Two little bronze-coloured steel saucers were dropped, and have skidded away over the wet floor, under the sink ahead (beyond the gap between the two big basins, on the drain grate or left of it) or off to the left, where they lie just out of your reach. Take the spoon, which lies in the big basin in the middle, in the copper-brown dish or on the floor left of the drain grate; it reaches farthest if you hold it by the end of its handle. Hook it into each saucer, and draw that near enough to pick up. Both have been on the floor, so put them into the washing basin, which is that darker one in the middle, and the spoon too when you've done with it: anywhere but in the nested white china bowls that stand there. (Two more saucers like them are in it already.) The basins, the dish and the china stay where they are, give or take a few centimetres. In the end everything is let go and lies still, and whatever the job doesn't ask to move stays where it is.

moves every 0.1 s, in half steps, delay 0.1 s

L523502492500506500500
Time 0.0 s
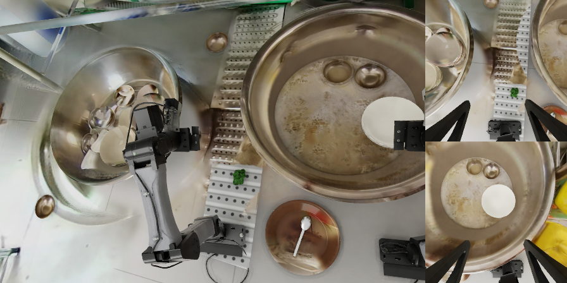C564 R572689312506588547599500488092 L420687327505588548600500490092

L547506482498510502500
L566516468494512503500
L566522454492506505500
L554522451492498505500
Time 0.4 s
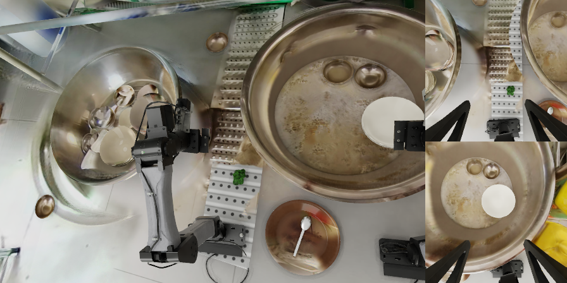C564 R572689312506588547599500488092 L429690325509589545598500481092

L548530448491494507500
L541536444489492509500
L534538447489490509500
L532538447489490509500
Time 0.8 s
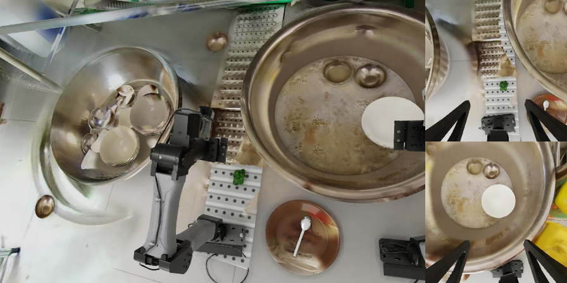C564 R572689312506588547599500488092 L441695318509591541597502475092

L529540443489488511500
L524534448491490511500
L521536444493490513500
L521538444495490514500
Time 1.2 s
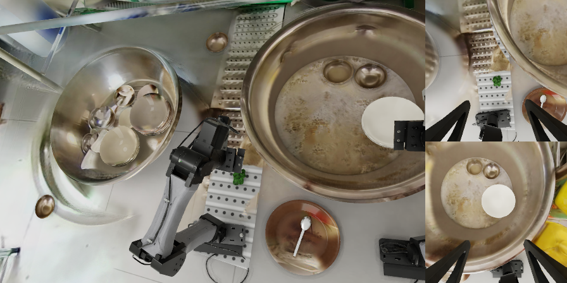C564 R572689312506588547599500488092 L450701312506593535596504472092

L516534448495490512500
L516534448497490512492
L515536446499490514492
L512534451501492514495
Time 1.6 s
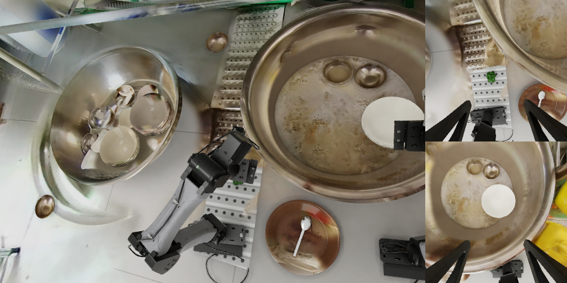C564 R572689312506588547599500488092 L457707304503594533595507470087

L514534451503492512492
L514536453505490512492
L513534459507492511495
L518536458509492509491
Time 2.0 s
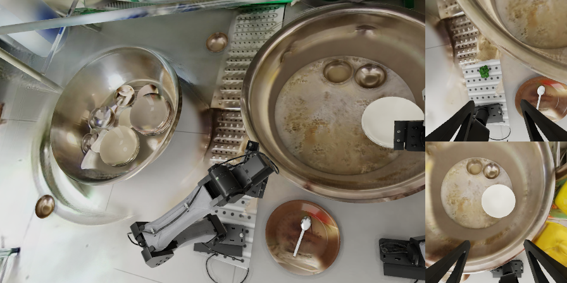C564 R572689312506588547599500488092 L464713294501595532593511466077

L523540460513492509491
L523540464513492509495
L527542462514492505490
L529540463516490503491
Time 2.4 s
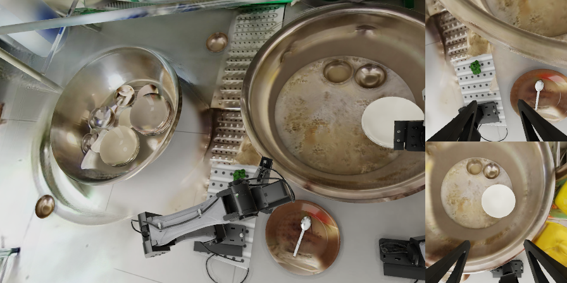C564 R572689312506588547599500488092 L470719285500594534592514463066

L529540461518492500495
L528540457518494498490
L528540457520492496490
L528538457522492494494
